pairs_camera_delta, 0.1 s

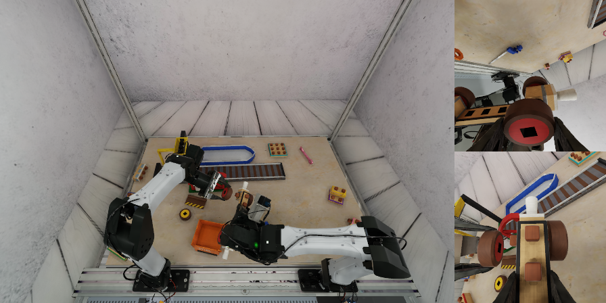R 57 208 733, -12 -39 91, 84 46 31, 31. L -7 158 766, 81 48 33, 39 -87 30, 51. Camera 880, -1 -66 -75

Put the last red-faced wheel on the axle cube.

R: position x=-4 y=+0 z=+1 rotation rx=-0.2 ry=-0.2 rz=+0.1 grip=-31 | L: position x=+5 y=-7 z=-9 rotation rx=+0.9 ry=+2.1 rz=-0.6 grip=-41
